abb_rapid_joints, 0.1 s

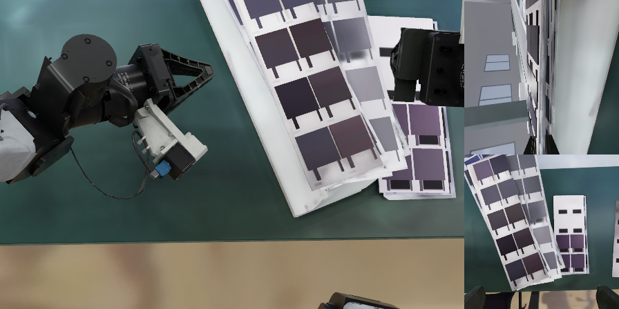R joints -13 76 99 -85 -6 -11, 270 -357 311, 46 -1 -89, -3 -100 0, 92. L joints -48 121 62 44 23 93, 324 -145 111, 31 -92 -24, -11 21 -97, 9. Camera -11 -6 1021, 25 -18 -95, -4 -98 17
T_ROB_R: MoveAbsJ [-13.4,76.4,98.6,-85.0,-5.7,-10.5], vmax, fine, tool0;
T_ROB_R: g_MoveTo 92.2;
T_ROB_L: MoveAbsJ [-47.9,120.7,62.0,43.7,22.8,93.4], vmax, fine, tool0;
T_ROB_L: g_MoveTo 9.3;

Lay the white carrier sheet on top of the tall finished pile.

T_ROB_L: MoveAbsJ [-46.7,113.9,59.3,42.1,24.3,94.7], vmax, fine, tool0;
T_ROB_L: g_MoveTo 16.7;
